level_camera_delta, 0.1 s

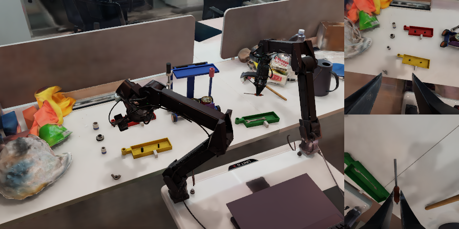R 434 850 1315, -5 99 -14, 33 15 93, 12. L -148 704 887, -31 82 49, 84 -1 55, 62. Camera 930, 0 60 80, 100 0 0

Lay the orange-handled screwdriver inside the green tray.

R499494466496484503488 L500500500500500500499
